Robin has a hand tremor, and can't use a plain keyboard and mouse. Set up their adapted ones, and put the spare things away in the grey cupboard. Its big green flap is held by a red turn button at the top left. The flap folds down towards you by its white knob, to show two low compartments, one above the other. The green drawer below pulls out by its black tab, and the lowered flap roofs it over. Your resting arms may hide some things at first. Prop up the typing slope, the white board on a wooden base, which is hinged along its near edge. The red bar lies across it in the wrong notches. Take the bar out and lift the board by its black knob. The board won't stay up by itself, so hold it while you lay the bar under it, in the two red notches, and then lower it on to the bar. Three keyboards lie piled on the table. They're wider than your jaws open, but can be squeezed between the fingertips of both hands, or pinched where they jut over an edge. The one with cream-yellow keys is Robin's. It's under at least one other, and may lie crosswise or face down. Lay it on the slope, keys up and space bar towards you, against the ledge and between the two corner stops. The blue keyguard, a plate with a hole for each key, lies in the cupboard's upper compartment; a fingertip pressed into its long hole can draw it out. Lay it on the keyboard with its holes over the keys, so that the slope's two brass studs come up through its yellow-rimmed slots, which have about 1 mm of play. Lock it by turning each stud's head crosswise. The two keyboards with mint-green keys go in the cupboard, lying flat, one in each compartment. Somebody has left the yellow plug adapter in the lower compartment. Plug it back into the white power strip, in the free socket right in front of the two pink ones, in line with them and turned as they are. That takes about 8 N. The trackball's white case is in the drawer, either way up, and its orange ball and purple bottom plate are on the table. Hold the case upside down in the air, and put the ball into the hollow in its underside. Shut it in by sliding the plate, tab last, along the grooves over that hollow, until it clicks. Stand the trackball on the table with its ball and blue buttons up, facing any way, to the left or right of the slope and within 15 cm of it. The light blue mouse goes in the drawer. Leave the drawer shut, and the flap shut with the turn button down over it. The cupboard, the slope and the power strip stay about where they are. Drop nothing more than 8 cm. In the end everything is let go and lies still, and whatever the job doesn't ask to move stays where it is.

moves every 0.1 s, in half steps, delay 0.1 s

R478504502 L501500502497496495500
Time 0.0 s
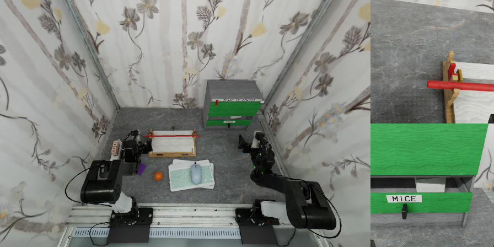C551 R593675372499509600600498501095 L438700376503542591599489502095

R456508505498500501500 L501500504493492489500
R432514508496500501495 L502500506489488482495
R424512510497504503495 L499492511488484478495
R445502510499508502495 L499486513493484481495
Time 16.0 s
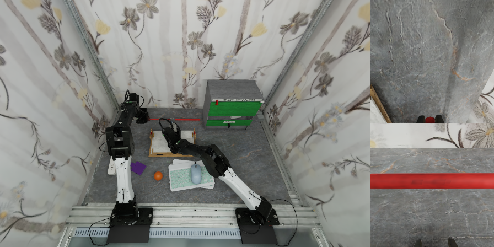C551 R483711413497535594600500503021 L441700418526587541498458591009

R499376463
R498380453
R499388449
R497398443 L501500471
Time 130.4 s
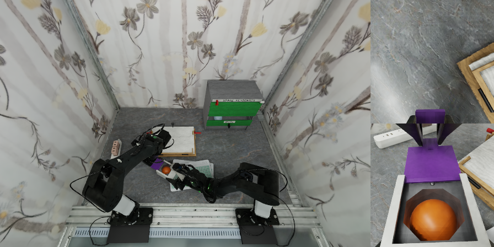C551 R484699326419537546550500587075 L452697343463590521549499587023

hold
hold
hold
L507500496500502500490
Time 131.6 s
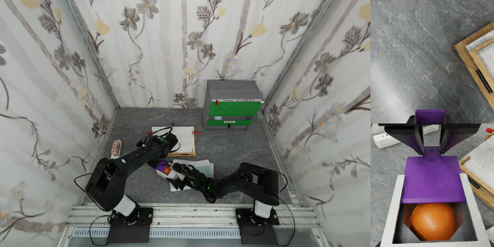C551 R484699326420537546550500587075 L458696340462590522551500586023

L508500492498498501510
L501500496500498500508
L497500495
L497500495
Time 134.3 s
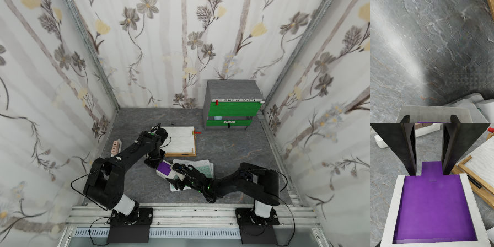C551 R484700326419537546549500587075 L466699334500600497548503588032

L508492506500502485500
L503492510501502487500
L497492513502500491500
L497492513502502493500
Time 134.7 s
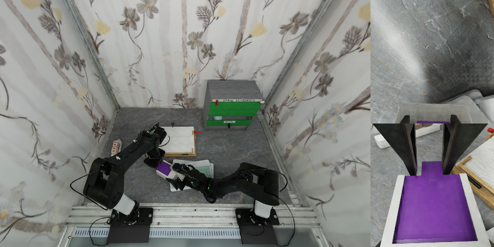C551 R483699326419537546549500587075 L466699334503600496548502588032

L501492510502502493500
L503494510502502493500
L502494508502502493500
L502494508502500493500
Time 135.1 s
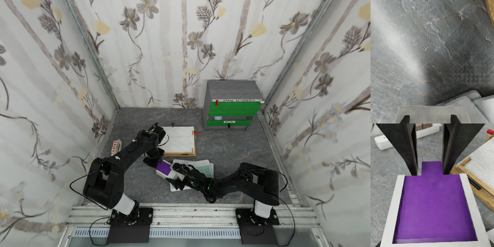C551 R483699326419537546549500587075 L465699335504600496548502588032

L504494507
L504494507
L506496507
L503496505
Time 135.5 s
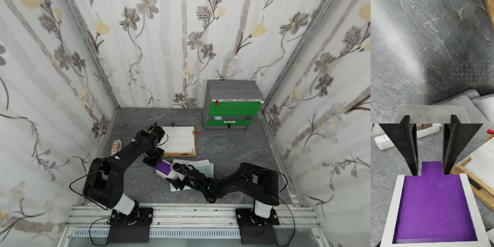C551 R483699326419537546549500587075 L465698335506600496548501588032

L501498504
L501498504
L501498504
hold
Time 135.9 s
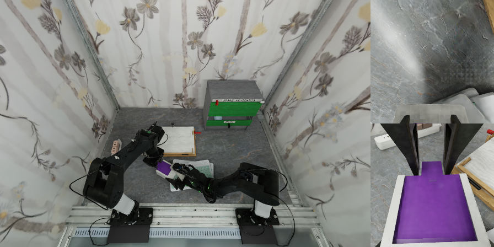C551 R483699326419537546549500587075 L465698336507600496548500588032

hold
hold
hold
hold
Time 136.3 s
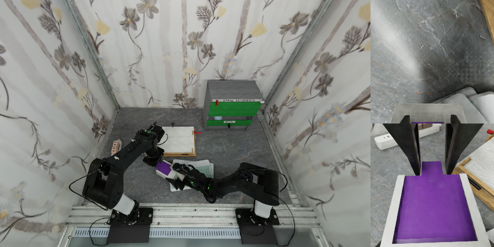C551 R483699326419537546549500587075 L465698336507600497548499588032

hold
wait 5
L480492509
L460484521
L463486518
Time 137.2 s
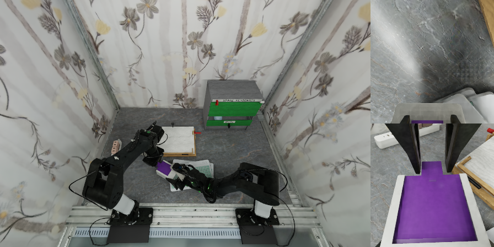C551 R484699326419537546549500587075 L464698337507600498547499588032

L477492508
R504492499508498498490 L491498498496510501500
R506484500514498498490 L494496500499510498500
R512470499526496495490 L497486505506516492507
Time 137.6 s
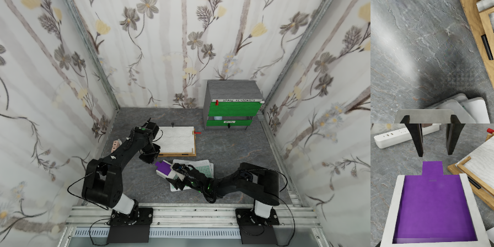C551 R484699326419537546549499587075 L461695340508600500547496588032

R520458499534494497490 L500474508513520486507
R528442497545492497490 L511458510522526480511
R529428499551490499490 L521450509528532474507
R531422500556488500490 L528448505530536471510
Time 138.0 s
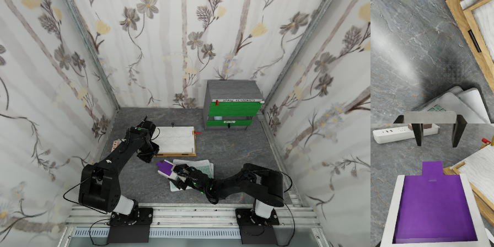C551 R487697326420535548546484587075 L460691341514599507554487583043

R531420500558488501490 L530452503530538471506
R535424499560488499490 L532456498528540472510
R535426499560488499490 L536460495528540474507
R537426499562488498490 L538460494528542474510
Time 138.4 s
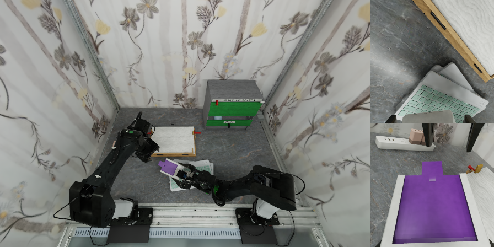C551 R491688325417525551539461583075 L464681341529594519563466570056

R538424496562486498490 L540458496528542474506
R537426492562484498490 L540458496528544472510
R537426490560482499490 L542456495528544472507
R536428488560482499490 L544454495530546471510
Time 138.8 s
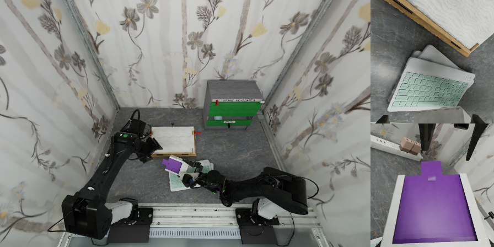C551 R498680326416514552534439571075 L468674340544586525570450551068

R536430486562482498490 L546450494532546471506
R537432482562482498490 L548444494532548471510
R537434482561482496490 L548442494532548471507
R538436480561480496490 L548436494532548471510
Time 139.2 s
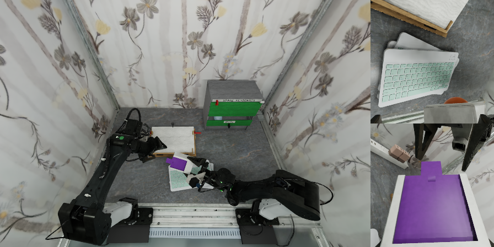C551 R504672326413503550528421554075 L474667338559577525571436530080

R538438480561480496490 L550430493532550471506
R538444478561480494490 L551428491531550469508
R537448474560480492490 L553432488527552468505
R536450472560480492490 L554438484523552469505
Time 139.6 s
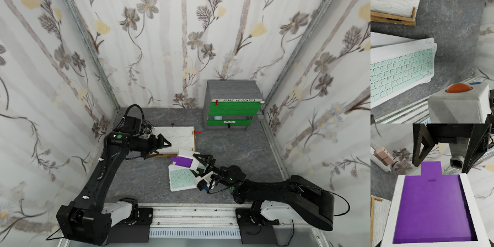C551 R510663326411493544523408532075 L479658337572566521566425506091

R534456472559480489490 L555440481521554470500
R534466472556480485490 L554438478520554468500
R532474473554480484490 L555438473520554466500
R532476473554480484490 L558440470518556464500
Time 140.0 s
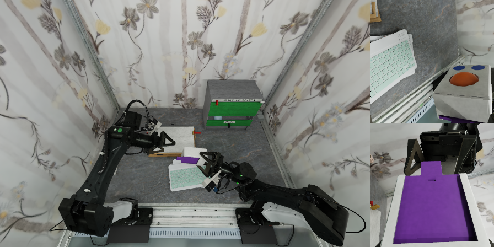C551 R517653325408482535521402505075 L485650335583555510556419484094

R531476475552480484490 L558440468516554465500
R529474476552480484490 L557440466513554463500
R529466476554480484490 L556442462513552462500
R521466476546480488490 L549454464509544464500
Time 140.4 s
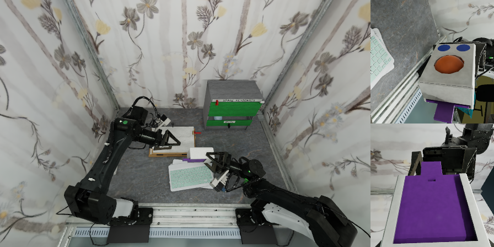C551 R523649323405480526515403481075 L493642332590544493539414466094

R515470478537482490490 L540464471506536469500
R508484481527484491490 L529472478504528474500
R507490486521488492490 L527474485503522479500
R506490492515492494490 L522480488501518481500
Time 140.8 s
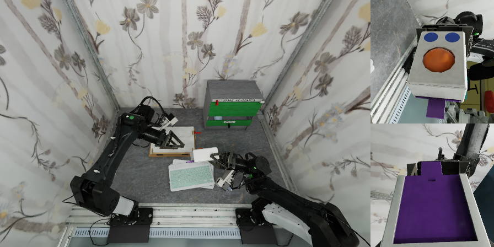C551 R526645321403480516513408464075 L498638328591535480524413457094

R507486494515494496490 L522484488499516482500
R509482496515494496490 L522486488499514482500
R510480497515496496490 L522490490499514482500
R505484497512496497490 L519490493498512484500
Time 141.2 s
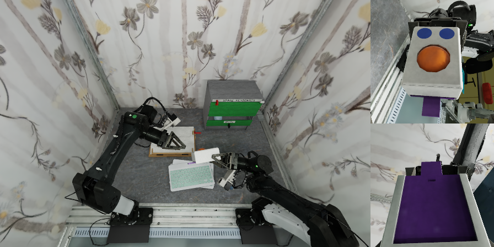C551 R528643321403480512513410458075 L500636326591532475518413454094

R501490498508496498490 L514492498498508486500
L513496501495506489500
L511494501495506489500
R499500504 L511494501496506491500
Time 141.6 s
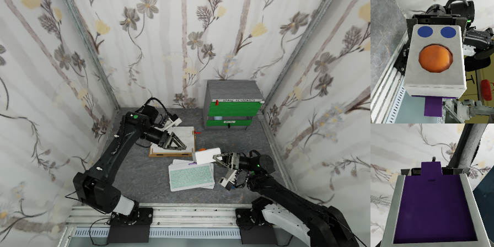C551 R528642320402480509513412454075 L501636325591531474516413453094

R500498506 L511496501496506491500
R500498506 L509496502496504493500
R501500504 L504492501498502494500
L502492499
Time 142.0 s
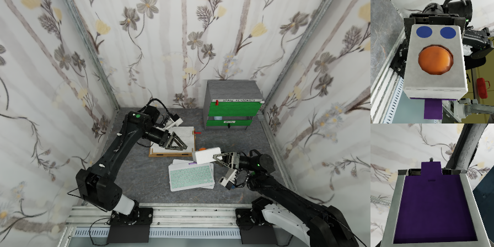C551 R528641320402480509513413453075 L502636326592527471512412455094

R501504502 L502496499
R499504502
R499504502
hold
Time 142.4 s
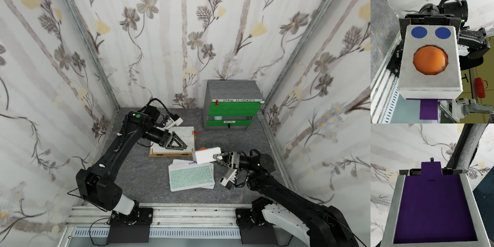C551 R528641320402481509513413453075 L502635325592526471510411455094

hold
hold
hold
hold
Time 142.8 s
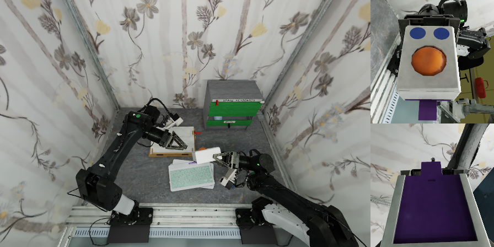C551 R528642321402481509513412454075 L502635326592526471510412455094

L513506495
L529510490
L540512485
L544510486504498499500
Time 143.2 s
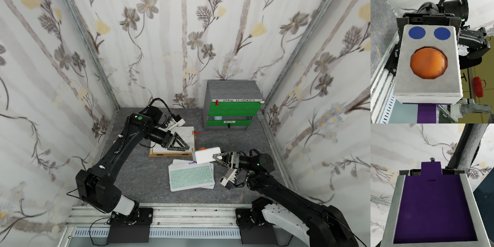C551 R528642321402481509513412454075 L505636324592525469510410457094

L544510495506494500500
L546512502507492502500
L532510512507492502500
L531508515509490502500
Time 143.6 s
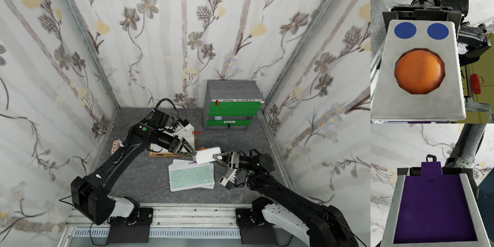C551 R528642321402481509513412454075 L512638320591525466508410457094

L528510511509490502500
L528512505507492502500
L519508508509492502500
L515506510509492502500
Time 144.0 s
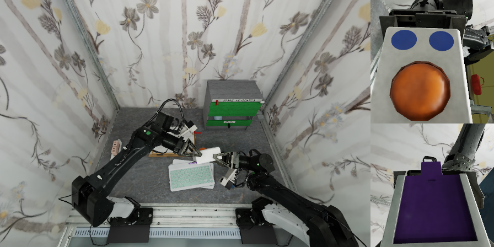C551 R528642321402481509513412454075 L516639319591525466509410457094

L515506509509492502500
L516510504509492502500
L516512504507492502500
L516510506508492500500
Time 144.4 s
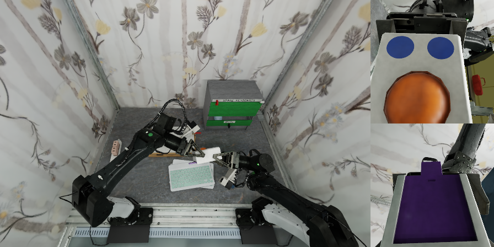C551 R528642321402481509513412454075 L519639319591525467509410457094

L512506507508492500500
L508504508508492500500
L503502510508492500500
L501502510508492500500
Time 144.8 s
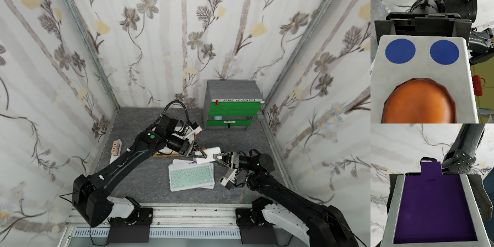C551 R528642321402481509513412454075 L521640318591525467509410457094

L498504509508492500500
L498504509508492500500
L498502507506494500500
L500500506506496500500
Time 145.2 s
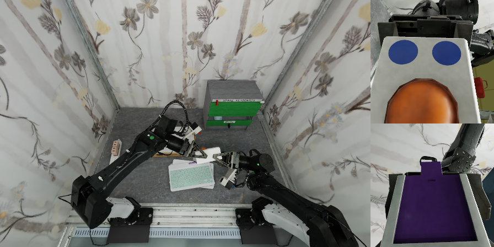C551 R528642321402481509513412454075 L521640319592526469510411455094

L502502506
hold
hold
hold
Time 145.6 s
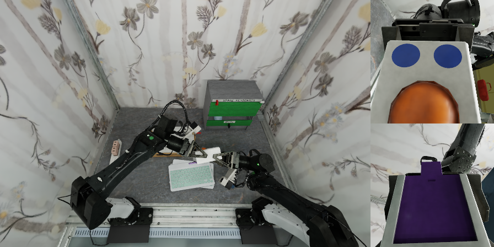C551 R528642321402481509513412454075 L521641320592527471511412454094

hold
L500500500500502500460
L500500500500502500460
L499498498500502500460
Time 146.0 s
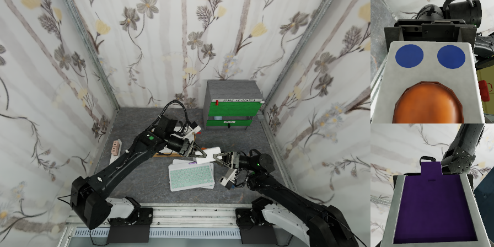C551 R528641320402481509513413453075 L521641320592527472512412454076

L499496496499502498460
L499496496499502498460
L499496496499502498460
L499496496
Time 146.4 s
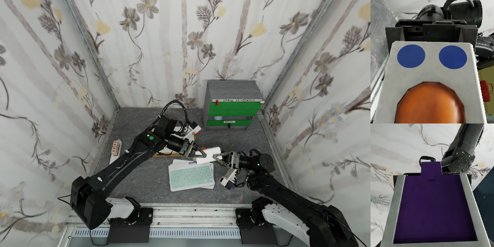C551 R528641320402481509513413453075 L521641320592528472512412453075

L499496496
L499496496
L499498496
L499498498
L499498498
L499498498
L499498496
L499498498
L501498496
L501498496
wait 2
R500502500498502499521
R500502500498502499521
R500502500498502499519 L499496498
R499506498 L501496502
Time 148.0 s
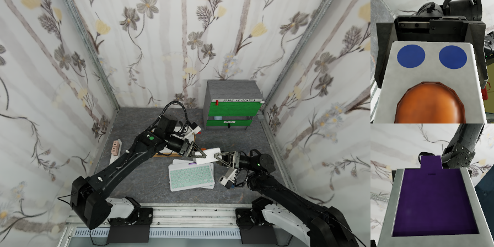C551 R529641321403480511513412453094 L521641319592526470511412455075

R498508494 L501496504
R498506494 L502496506
R498504492 L502496506
R500502492 L502498506
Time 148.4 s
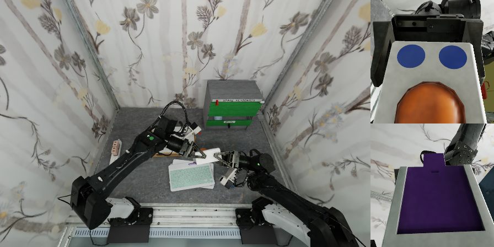C551 R529641322403481512512412455094 L521641319592526470510411455075

R500502492 L502498506
R500500494 L502496506
R499502496 L502498506
L501496504
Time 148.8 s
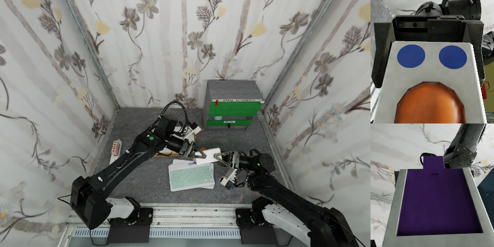C551 R529642321402481511512412454094 L521641319592526470511412455075

L501496504
L501496502
L501496502
L500496500
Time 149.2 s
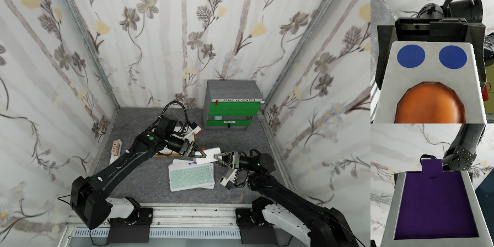C551 R529642321402482510512412454094 L521641320592527471511412454075

hold
hold
hold
hold
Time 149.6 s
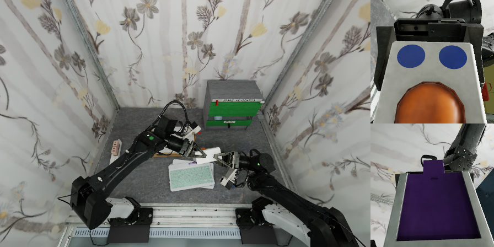C551 R528642321402481510512412454094 L521641320592527471511412454075

R524506498
R549512497
R568518492
R573524481496494499500
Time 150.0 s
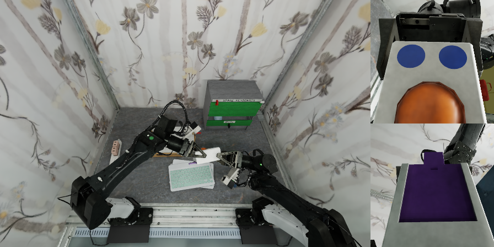C551 R533642322403481513511413452094 L521641320592527471511412454075

R554512478490492501500
R537500482485496504500
R530492494475502507495
R535492507468508511495
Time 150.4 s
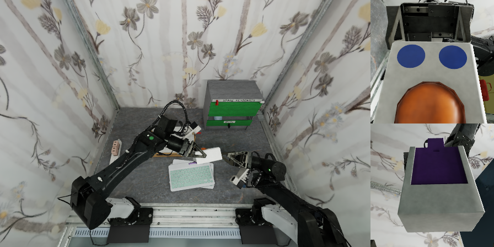C551 R542643323403480515511412454093 L521641320592527471511412454075

R545496530456518514495 L502510514505496503490
R550500541447520518495 L505522528510492508490
R552500546444522523495 L508540547518486512490
R554502554441524528495 L513558565521480517490
